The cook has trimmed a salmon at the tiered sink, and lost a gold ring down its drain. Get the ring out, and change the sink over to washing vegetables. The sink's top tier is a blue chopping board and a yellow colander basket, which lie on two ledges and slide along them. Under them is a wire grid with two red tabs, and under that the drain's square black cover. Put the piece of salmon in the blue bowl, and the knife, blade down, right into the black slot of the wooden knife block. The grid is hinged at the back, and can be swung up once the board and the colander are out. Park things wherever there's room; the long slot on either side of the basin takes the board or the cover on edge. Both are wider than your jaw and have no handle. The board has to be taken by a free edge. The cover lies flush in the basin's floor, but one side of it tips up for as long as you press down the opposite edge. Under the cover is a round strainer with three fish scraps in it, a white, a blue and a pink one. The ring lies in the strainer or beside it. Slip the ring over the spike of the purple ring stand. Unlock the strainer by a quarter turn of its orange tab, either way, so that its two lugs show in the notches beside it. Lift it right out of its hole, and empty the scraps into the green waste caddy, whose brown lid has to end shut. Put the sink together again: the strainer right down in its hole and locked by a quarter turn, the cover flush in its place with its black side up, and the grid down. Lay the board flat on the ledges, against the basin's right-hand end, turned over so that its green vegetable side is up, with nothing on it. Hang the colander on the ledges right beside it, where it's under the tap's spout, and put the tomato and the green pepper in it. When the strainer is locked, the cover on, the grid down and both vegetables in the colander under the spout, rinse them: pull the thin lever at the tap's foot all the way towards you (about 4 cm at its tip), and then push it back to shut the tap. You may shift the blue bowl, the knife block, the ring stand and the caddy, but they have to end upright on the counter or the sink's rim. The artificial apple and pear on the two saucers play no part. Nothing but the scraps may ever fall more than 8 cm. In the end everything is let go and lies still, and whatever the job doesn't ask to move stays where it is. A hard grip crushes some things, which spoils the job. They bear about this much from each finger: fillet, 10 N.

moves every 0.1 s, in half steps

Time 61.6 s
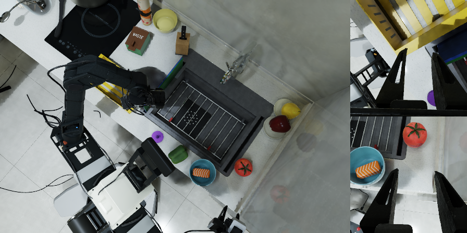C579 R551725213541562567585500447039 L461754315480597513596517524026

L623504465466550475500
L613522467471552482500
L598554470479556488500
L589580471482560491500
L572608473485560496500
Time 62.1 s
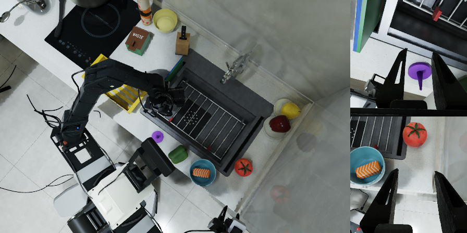C579 R551725213541562567585500447039 L487763308498600497595501469026

L564622477490560500500
L545612479493548505500
L533596478494534508500
L515556484495518506500
L506526492
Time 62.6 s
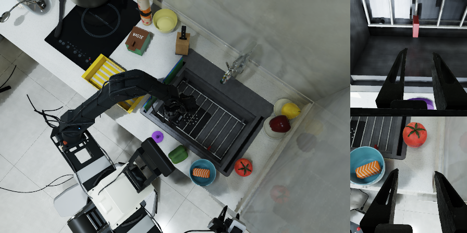C579 R551725213541562567585500447039 L496782304495600494580500440026

L502506497
hold
hold
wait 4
L497532498
L495562496
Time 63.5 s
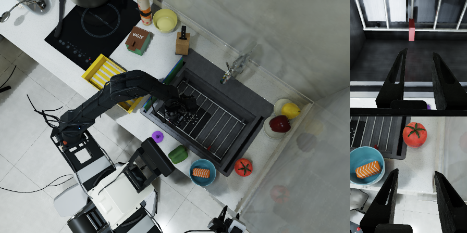C579 R551725213541562567585500447039 L497784304497600493580498440026

L488582496
L485586493
L489556494500500503493
L491526495500500503493
L496504499500500500486
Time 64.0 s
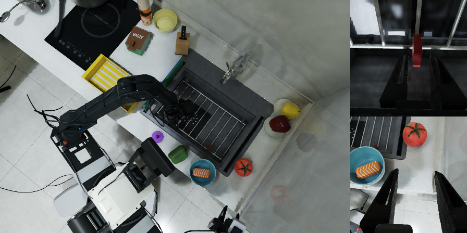C579 R551725213541562567585500447039 L495798303495600493580500440019

L500500500500500500487
L499498502500500500490
L502498501500500500493
L500498500500500500494
L502498501500500500495
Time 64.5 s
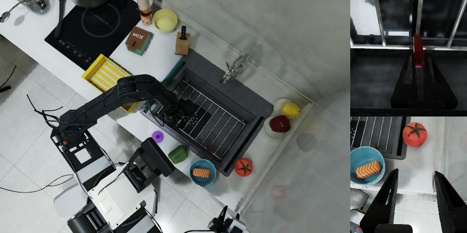C579 R551725213541562567585500447039 L495798303495600493580500440008

L500498500500500500495
L503498500
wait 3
L505468507507500495493
L508436512513500490493
L518404525521500483493
L525392533523500480493
L532392543525498479493
